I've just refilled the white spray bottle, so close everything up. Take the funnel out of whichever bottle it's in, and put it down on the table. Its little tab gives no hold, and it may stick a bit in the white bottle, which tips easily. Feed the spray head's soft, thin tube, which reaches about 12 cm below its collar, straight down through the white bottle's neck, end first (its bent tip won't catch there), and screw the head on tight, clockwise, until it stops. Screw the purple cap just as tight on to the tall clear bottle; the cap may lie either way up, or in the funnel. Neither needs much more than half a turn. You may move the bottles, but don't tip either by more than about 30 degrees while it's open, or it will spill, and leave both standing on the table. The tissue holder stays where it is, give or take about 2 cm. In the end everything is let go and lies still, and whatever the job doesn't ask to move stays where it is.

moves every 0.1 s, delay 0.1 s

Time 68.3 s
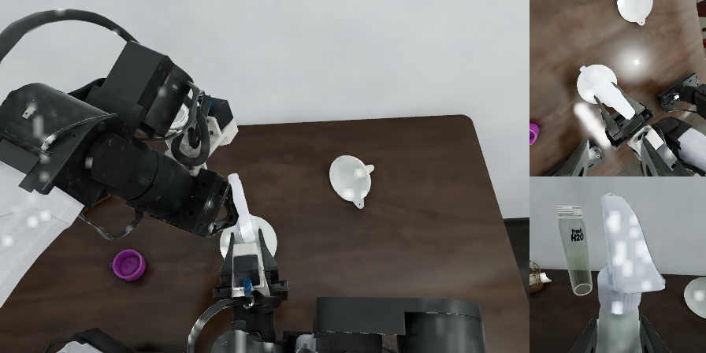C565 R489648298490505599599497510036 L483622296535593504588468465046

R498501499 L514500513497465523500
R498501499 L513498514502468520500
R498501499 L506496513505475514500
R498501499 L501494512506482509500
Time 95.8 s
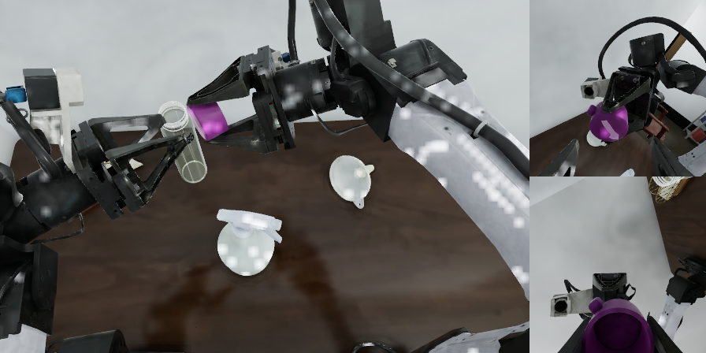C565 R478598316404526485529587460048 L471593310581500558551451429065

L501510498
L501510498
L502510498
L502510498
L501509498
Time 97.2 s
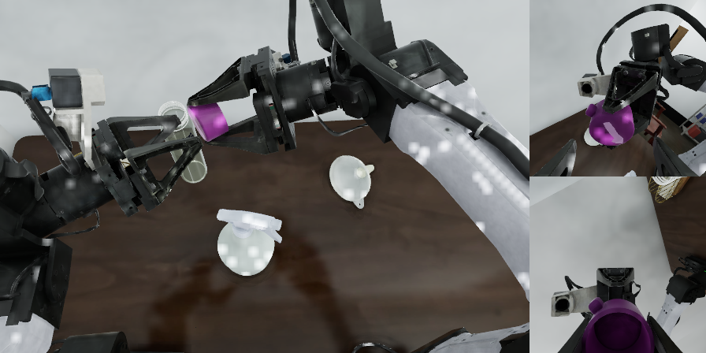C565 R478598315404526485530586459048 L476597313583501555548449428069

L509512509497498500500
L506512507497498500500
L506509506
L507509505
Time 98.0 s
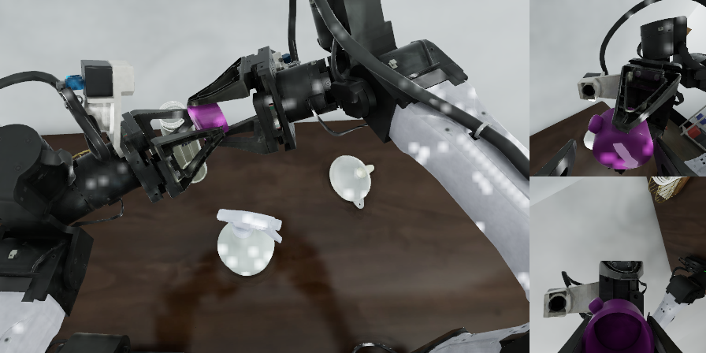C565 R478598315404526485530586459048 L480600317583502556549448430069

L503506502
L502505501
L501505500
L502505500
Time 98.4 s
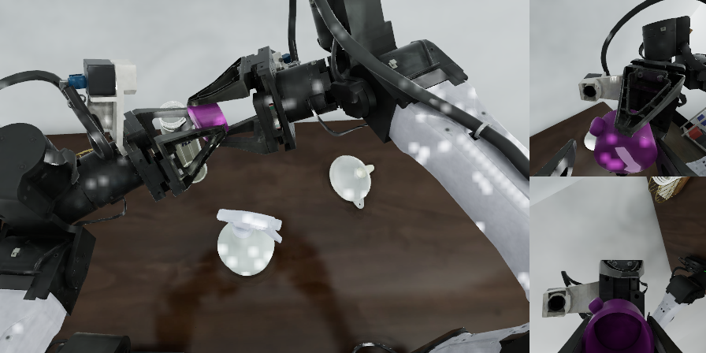C565 R478598315404526485530586459048 L480600317583502556549448430069

L502505500
L502505500
L502505500
L502505500
L501505500
L501506500
L500505500
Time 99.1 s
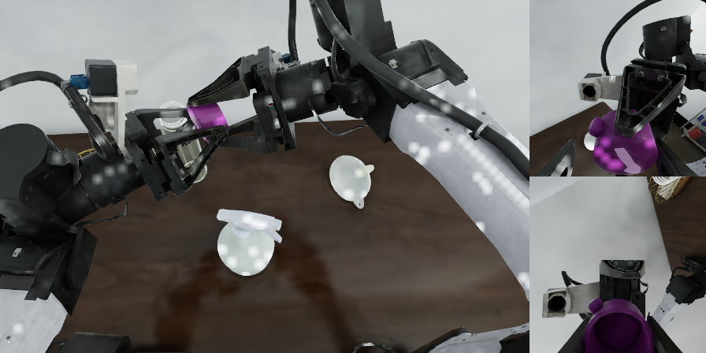C565 R478598315404526485530586459048 L480600317583502556549448430069

L500504500
L500503500
L500503500
L500503500
L500503500
L500503500
L500503500
hold
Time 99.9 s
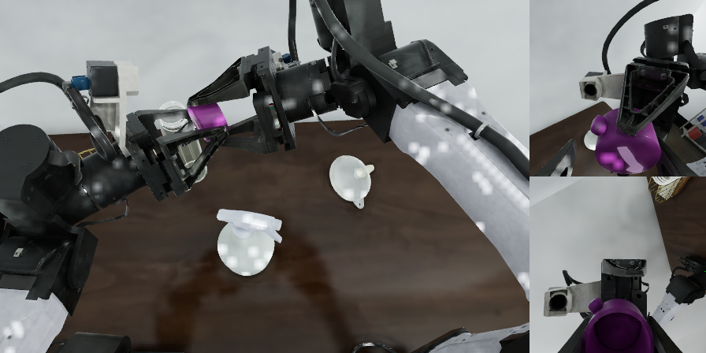C565 R478598315404526485530586459048 L480601317583503556549447431069

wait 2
L500499499
L501498499
L501495499502499499500
L501491498503499499500
L501490498503499499500
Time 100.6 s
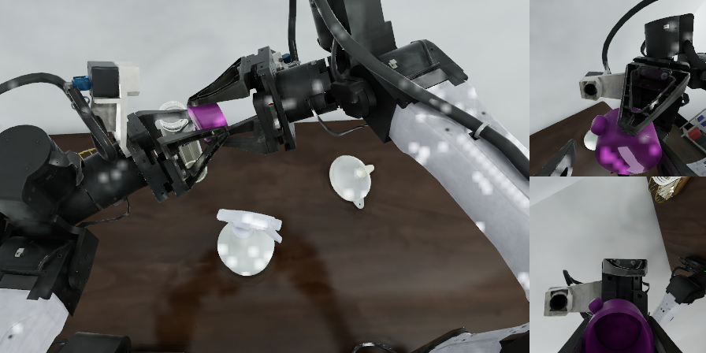C565 R478598315404526485530586459048 L481600317582502557549448430069

L501490497503499499500
L501490498503500499500
L500491498503500499500
L500493498
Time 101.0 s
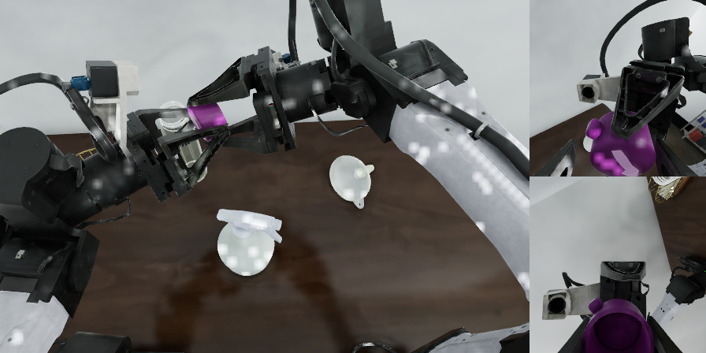C565 R478598315404526485530586459048 L481599317582501557549448430069

L500494498
L500494498
L500495498
L500494498
L500495498
L500495498
L500495498
L500495498
L500495498
L500495499
L500496499
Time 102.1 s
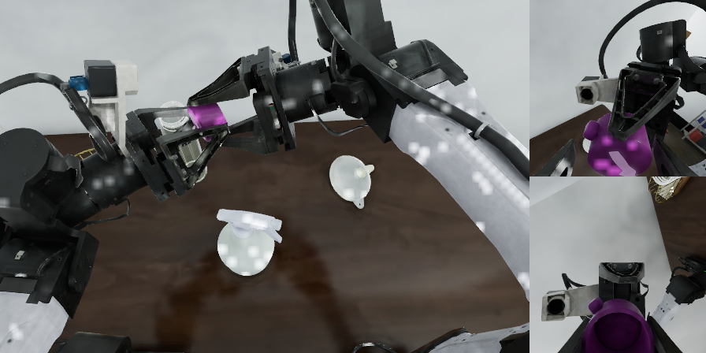C565 R478598315404526485530586459048 L481599317582500557549449429069

L500497500
L500497500
L500497500
L500497500
L500497500
L500497500
L500497500
L500497500
L500497500
L500497500
L500497500
L500497500
L500497500
L500497500501500500492
L500497500501500500492
L500498500501500500484
L500498500500500500484
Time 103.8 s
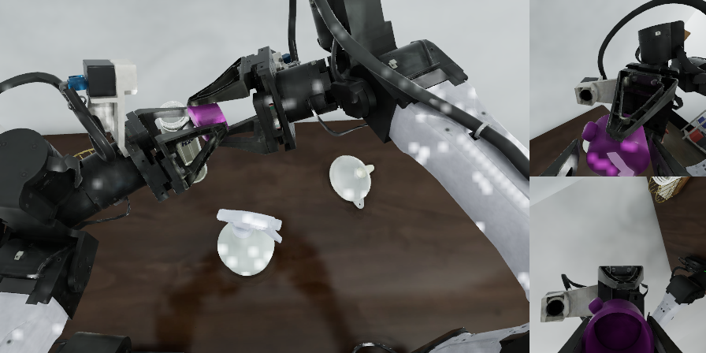C565 R478598315404526485530586459048 L481598317582500557549449429056

L500498500500500500484
L499499501500499500484
L499499501500499500492
L499499501500499500492
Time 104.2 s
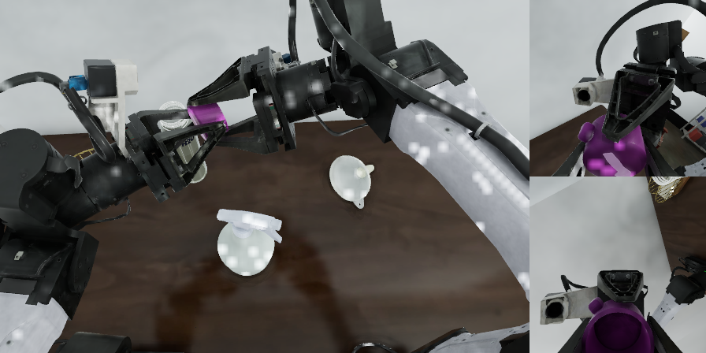C565 R478598315405526486530586459048 L481598316583500556548449429048

L499499501500499500492
hold
hold
hold
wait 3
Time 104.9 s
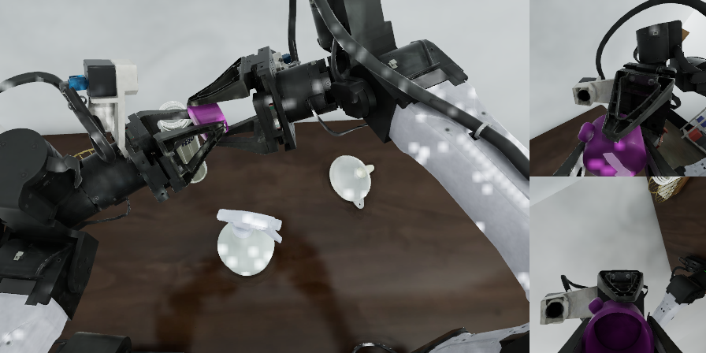C565 R478598315404526485530586459048 L481598316583500556548449429048

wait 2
R500500500500501500527
R500500500500501500527
R500500500500500500516
L501502499
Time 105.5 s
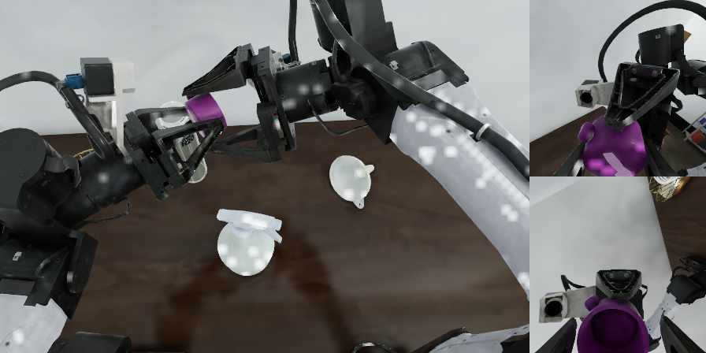C565 R478597315404525486529586459073 L481597317581499558550449430048

L501502498
L501502498
L502502498
L502502498
R502500501 L502502498
R504500502 L501502498
R513496503 L501502498
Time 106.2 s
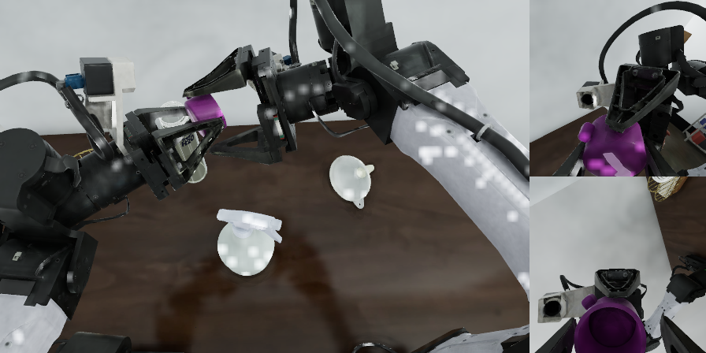C565 R478598315405526485530585457073 L481597317581499558550449430048

R521492505 L502502498
R532488511509501502500 L502502498
R540489515515502503500 L501502499
R549493517526503504500
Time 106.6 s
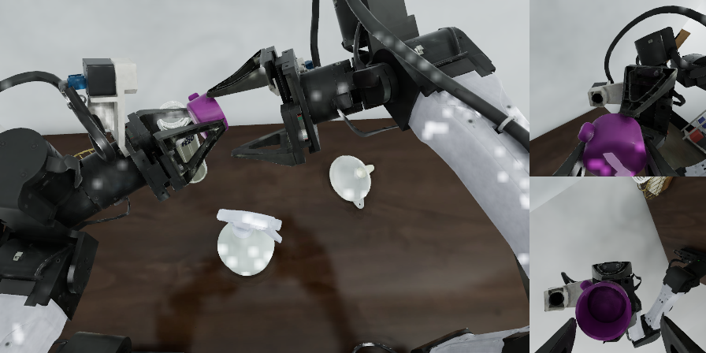C565 R488598315405528487531582453073 L481597317582500557549449429048

R554495518536504504500
R549500518543503503508 L499502502494499499490
R542505515547501502508 L497503504488497498490
R523520516546498501505 L493503506480493496490
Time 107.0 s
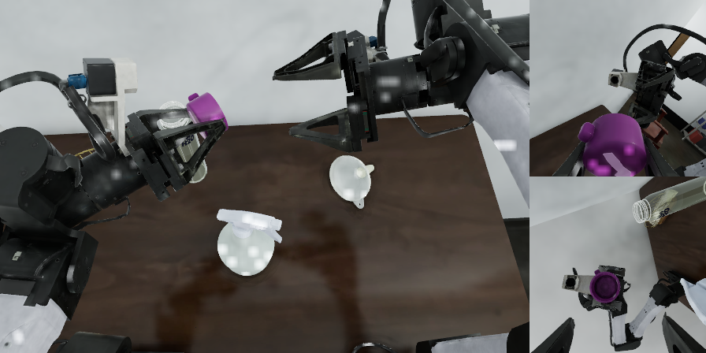C565 R505598322404527502526594479081 L481598317581503558550445433048

R508531521544496500500 L490503508474489494490
R489540519539494500500 L487503507471487493490
R479544516534493500500 L486503506470485493490
R471544506530493501500 L485504504470483493490
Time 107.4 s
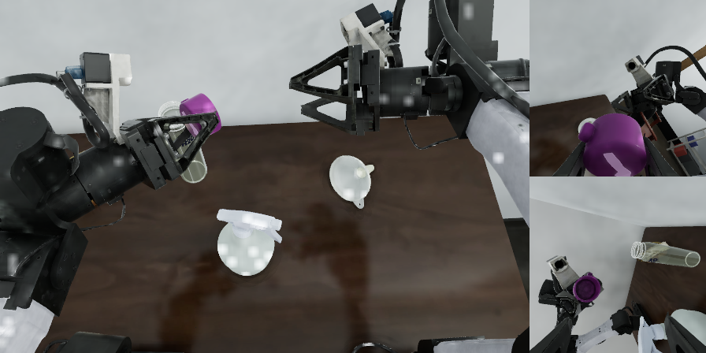C565 R505608331403520511523591534081 L478601318574520564553424462048

R469544500527494502500 L484504504470482494490
R471546498523495501500 L484505505470481494490
R472547499520496500500 L485506506470481495490
R472548505522497499500 L485509507470480496490
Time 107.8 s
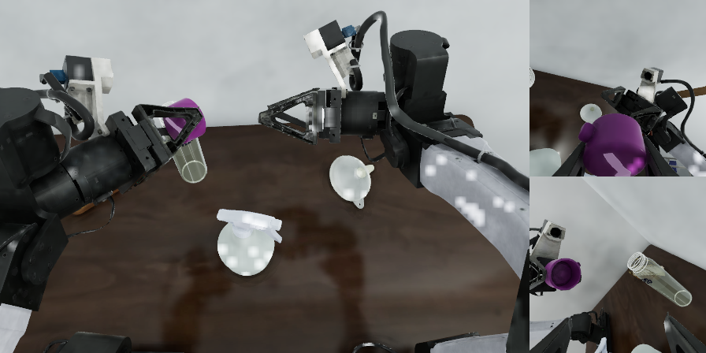C565 R494618330401510507512571569081 L472603318563539567552415501048

R472549510526498497500 L485510507470479497490
R472556517528498495500 L485510506470478499490
R471560522532498493500 L484511505470477500490
R470564524536498493500 L483511505472476502490
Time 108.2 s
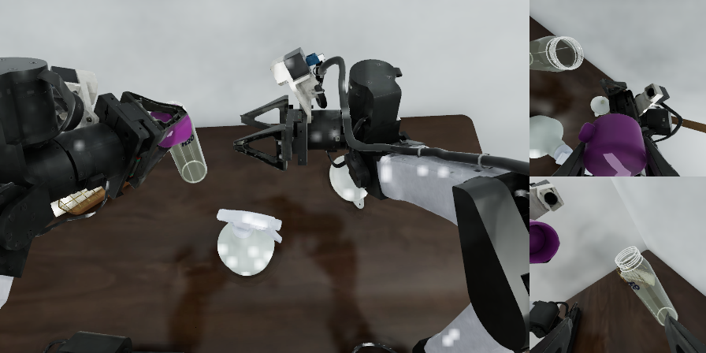C565 R485631331400509504508552585081 L468606318551559563547420537048

R469559526541498493500 L482511505473475503490
R472551522539498494500 L482511505473474505490
R476546518535498495500 L482512505473473506490
R485529514525500497500 L482512505475473508490
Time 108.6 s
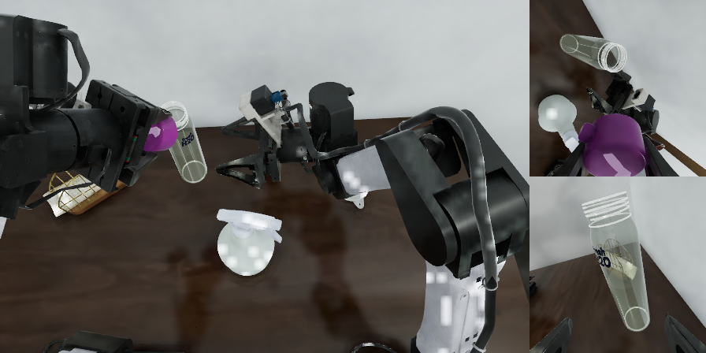C565 R475652335401514501503516599081 L462609317532582548536443574048

R491517512517501498500 L481512505477473510490
R495507510510502498500 L485509504483478509490
R496504510506502499500 L488507504489483507490
R497504508504502499500 L493505502494490504490
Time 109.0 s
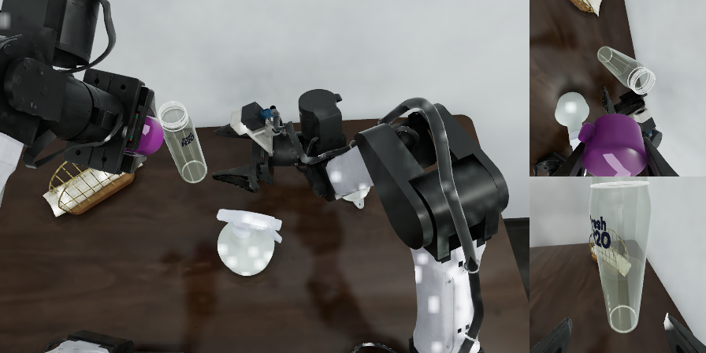C565 R474655336401514502503503600081 L457611318515592535521463590048

R497505507502502499500 L496505501496494502490
R497505507 L499506500497497501490
R497505507 L500507500497499501490
R497505507 L501506500497499501490
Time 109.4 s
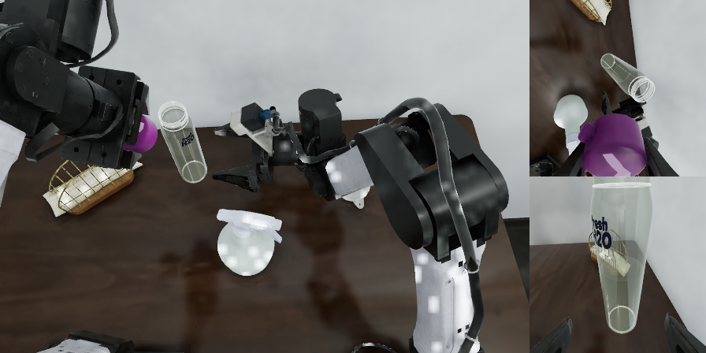C565 R474655337401514502502502600081 L456610318512593535517463591048

R497505507 L501507499496500501490
R497505507 L501507499497500501490
R497505506 L501506499497500501490
R498504503 L501506499497500500490
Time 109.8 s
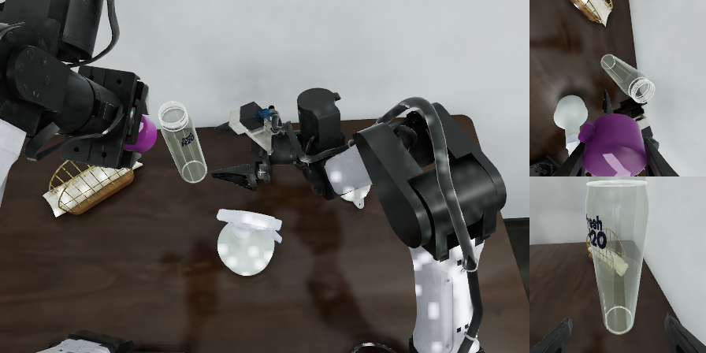C565 R473656338401515503504501600081 L456610318511593535517463591048

R499502502 L502506499497500500490
L502506499497500500490
L502506499497500500490
L502506499497500500490
L502506499497500500490
L501506499497500500490
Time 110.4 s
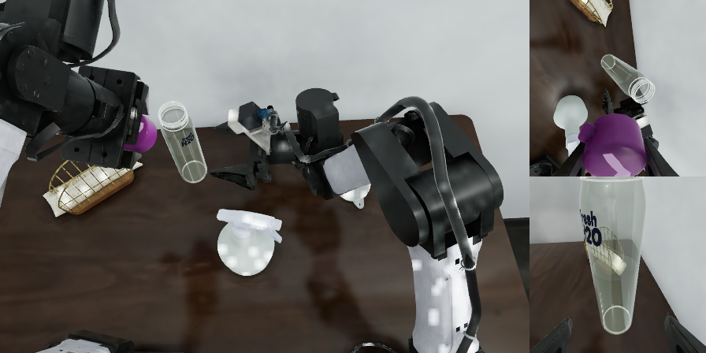C565 R473656338401515504504501600081 L456610318511593535517464592048

L501505499
L501504499
L501503499
L500503499
L500503499
L501503499
L500503499
L500503499
L500503499
L500503499
R496500500500499501500 L501503499
R493500501 L501503499
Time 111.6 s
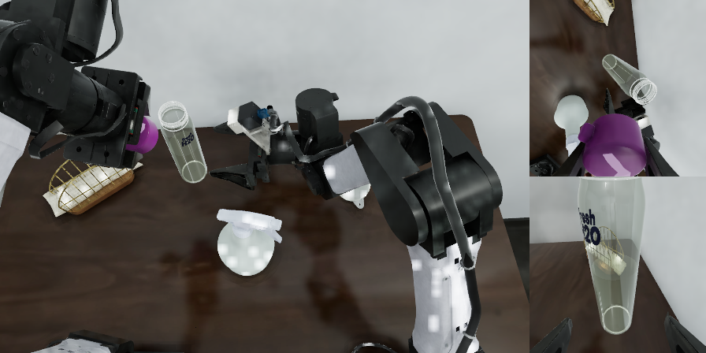C565 R473657338401515504504501600081 L456611318511594534517465592048

R484500500500496503500 L500502499
R479499501500495504500 L500502499
R482499500499495504500 L500502499
R485500497497495503500 L501502499
